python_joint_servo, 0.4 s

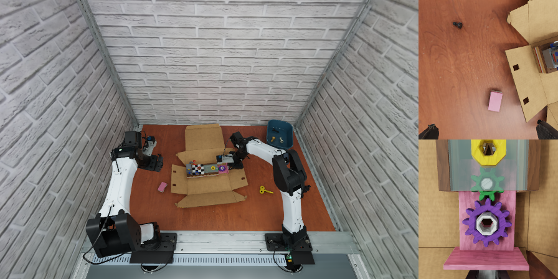R joints 26 123 92 -51 -17 -68, 371 -64 39, -2 33 -95, 100 10 2, 16. L joints 10 74 70 -62 8 18, 294 327 203, 41 -7 -91, -17 -99 0, 85. Camera -124 64 901, 63 -1 -78, 0 -100 1
right.servo_j([0.459, 2.142, 1.606, -0.888, -0.295, -1.194])
right.gripper.move(0.016)
left.servo_j([0.178, 1.292, 1.220, -1.081, 0.138, 0.318])
left.gripper.move(0.085)

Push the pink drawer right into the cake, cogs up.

right.servo_j([0.503, 2.168, 1.625, -0.874, -0.306, -1.150])
right.gripper.move(0.009)
